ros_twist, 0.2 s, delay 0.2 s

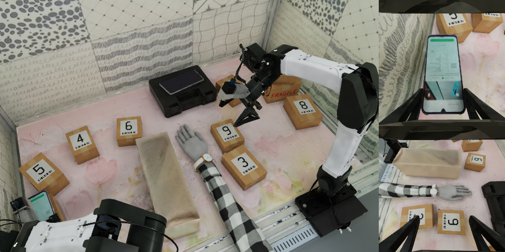R 320 -115 188, -1 71 -71, 100 -1 -1, 91. L 227 507 106, 61 4 -79, 13 -99 6, 74. Camera -186 270 909, 56 -27 -78, -43 -90 0

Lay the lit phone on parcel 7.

right_twist: {linear: {x: 0.000, y: 0.000, z: 0.000}, angular: {x: 0.00, y: 0.00, z: 0.00}}
right_gripper: {position: 0.092}
left_twist: {linear: {x: 0.001, y: 0.000, z: -0.002}, angular: {x: 0.00, y: 0.00, z: 0.00}}
left_gripper: {position: 0.034}
